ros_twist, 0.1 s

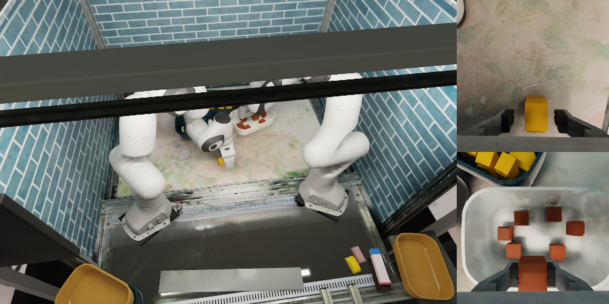R 445 -161 94, -1 1 -100, 37 -93 -1, 31. L 233 35 46, 0 1 -100, -98 -20 0, 53. Camera -571 113 1191, 59 -8 -81, -13 -99 0

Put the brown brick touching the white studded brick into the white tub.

right_twist: {linear: {x: -0.008, y: -0.002, z: -0.077}, angular: {x: 0.00, y: 0.00, z: 0.00}}
right_gripper: {position: 0.026}
left_twist: {linear: {x: -0.002, y: 0.004, z: -0.043}, angular: {x: 0.00, y: 0.00, z: 0.00}}
left_gripper: {position: 0.055}
